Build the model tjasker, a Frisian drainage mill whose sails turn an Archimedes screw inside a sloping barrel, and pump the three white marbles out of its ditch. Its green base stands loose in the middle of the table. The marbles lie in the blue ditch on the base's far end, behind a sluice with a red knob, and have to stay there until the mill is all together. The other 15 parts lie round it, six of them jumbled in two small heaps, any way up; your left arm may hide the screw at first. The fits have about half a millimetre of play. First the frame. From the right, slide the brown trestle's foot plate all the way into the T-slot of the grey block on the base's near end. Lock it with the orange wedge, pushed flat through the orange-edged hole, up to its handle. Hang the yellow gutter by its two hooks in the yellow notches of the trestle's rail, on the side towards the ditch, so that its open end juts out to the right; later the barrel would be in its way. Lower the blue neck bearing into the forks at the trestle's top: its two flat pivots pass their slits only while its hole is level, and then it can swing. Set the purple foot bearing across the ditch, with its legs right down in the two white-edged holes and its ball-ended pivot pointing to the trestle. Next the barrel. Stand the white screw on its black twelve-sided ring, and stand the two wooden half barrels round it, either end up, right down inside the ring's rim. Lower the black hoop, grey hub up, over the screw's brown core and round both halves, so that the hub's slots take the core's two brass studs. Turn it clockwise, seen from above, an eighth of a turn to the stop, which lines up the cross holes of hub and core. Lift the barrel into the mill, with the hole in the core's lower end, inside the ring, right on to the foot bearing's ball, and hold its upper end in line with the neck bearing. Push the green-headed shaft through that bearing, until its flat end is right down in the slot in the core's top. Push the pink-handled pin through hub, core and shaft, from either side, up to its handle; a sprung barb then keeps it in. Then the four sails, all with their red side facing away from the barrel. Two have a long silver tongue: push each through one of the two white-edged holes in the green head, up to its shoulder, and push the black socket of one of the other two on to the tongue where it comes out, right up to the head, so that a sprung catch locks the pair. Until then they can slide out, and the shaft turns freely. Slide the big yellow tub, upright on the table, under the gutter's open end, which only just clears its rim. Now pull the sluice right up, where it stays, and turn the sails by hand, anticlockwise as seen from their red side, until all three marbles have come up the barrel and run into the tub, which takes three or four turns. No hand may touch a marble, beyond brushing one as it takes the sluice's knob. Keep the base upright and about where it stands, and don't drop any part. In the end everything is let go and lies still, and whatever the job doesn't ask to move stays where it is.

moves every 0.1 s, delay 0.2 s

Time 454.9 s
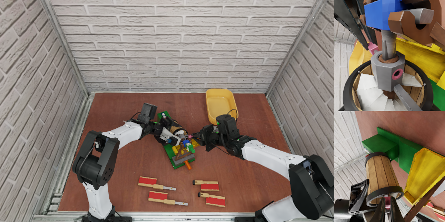C551 R532692368429556544522576438010 L515696376581556517462572442071

R490497496
R490497496
R490497496
R489497496
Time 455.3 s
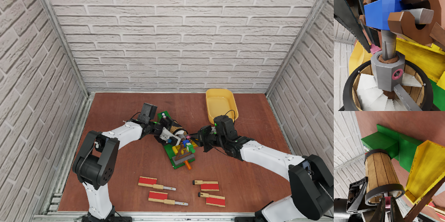C551 R530691367429556544521576438010 L515696376581556517462572442071

R490496496499497501491
R490495495499495502491
R489494494499494503491
R487493492499493503491
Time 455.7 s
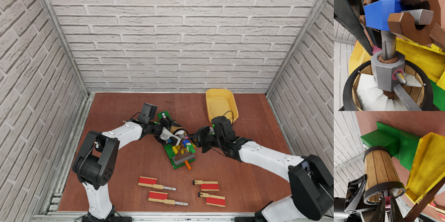C551 R528691366430556544521576439010 L515696376581556517462572442071

R485492490499492504491
R483491489499491505491
R483491489499491505491
R481490487499490505491
R479488486499488506491
R478487484499487507491
R476486482499486508491
R476486482499486507491
R476486482499486507491
R476486482499486507491
R476486482499486507491
R476486482499486507491
R500500500500500500491
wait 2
R498500498
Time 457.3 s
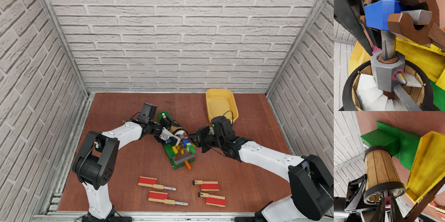C551 R528691366430556544521576439010 L514696376581556516462572442071

R498499498
R501500500
R504500501
R506500502
R508501503
R510501504
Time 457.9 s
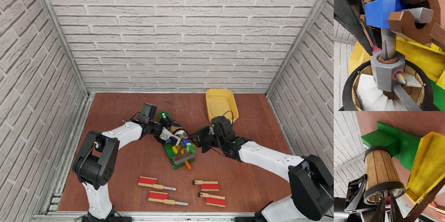C551 R528691366430556545521576439010 L515696377581556517462572442071

R509501503
R507501502
R507501502
R507501502
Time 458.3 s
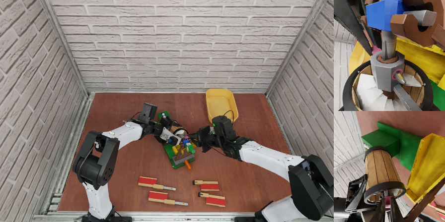C551 R529691367429555544521576439010 L515696377581556517463572442071

R507501502
R507501502
R507501502
R507501502
R507501502
R507501502
R499501498 L502499496500502500490
R491500495 L504497492498503498490
R492500496 L504497492498503498490
R494500497 L502497494498502498490
R497500499499499501514 L500499499499500499523
R500500500499499501511 L497501503500498500523
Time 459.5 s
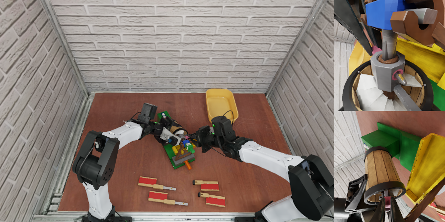C551 R529691367430556545521576439010 L515696377581556517463572442071

R500500500499499501509 L497501503500498500521
R502500502 L498502498
R506497499 L498503494497501500500
R511494496 L498504493496502500500
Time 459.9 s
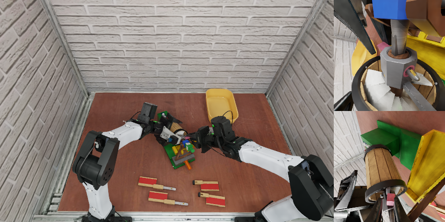C551 R528691366429555544522576439020 L515695379581555521464574443093

R516489492 L494500491496502500500
R522487488 L489497490496502500500
R524491487 L482492488496502500500
R525500486496500497500 L480487486497503499500
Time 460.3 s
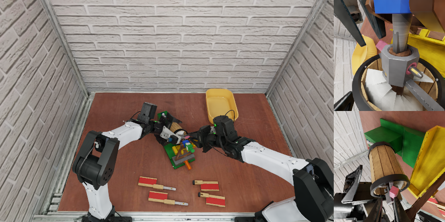C551 R529686365428553544520578440020 L514696379580556522464574443093

R522511491495501495500 L485487485497504499500
R518518495495502494500 L488489483497505498500
R514519498495502494500 L490493482496505499500
R513518499496502495500 L489493483496505498500
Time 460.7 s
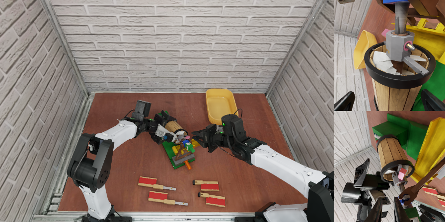C551 R532680361425550544519579442020 L508692380579556524465574443093

R513516501497503495500 L490492483496505498500
R513515501497503495500 L492492483496505498500
R511513501497502496500 L494493483496505498500
R507508501499502497500 L494492484496505498500
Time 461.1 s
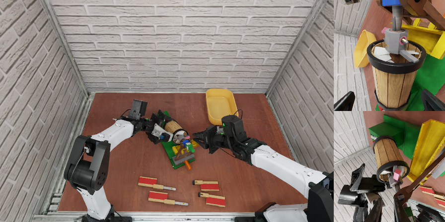C551 R533682361426552543520578440020 L505690379579557523464574443093

R504505501 L494491485496505498500
R502503501 L495492486497504498500
L498492487498504497500
L501491489498504497500
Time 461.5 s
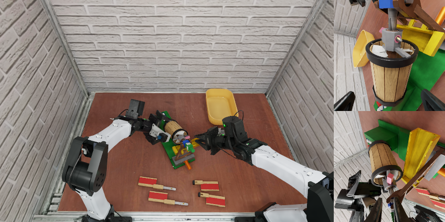C551 R535684360428555542522576439020 L502690378579557522464572442093

L501493489498504497500
L501495489497504497500
L501495489497504497500
L501495490498504498500
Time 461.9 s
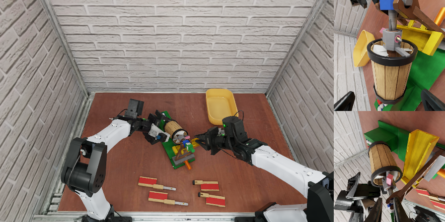C551 R535685360428555543522576439020 L502689377579557522464573442093

L501496493499503498500
L501498496
hold
hold
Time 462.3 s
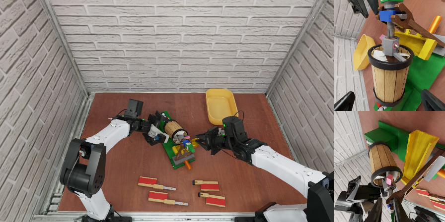C551 R536685361428555543522576439020 L502688375581556518463573442093

hold
hold
R501494499502497498535 L494506496496498502472
R502490497504494495535 L488512491493496503472
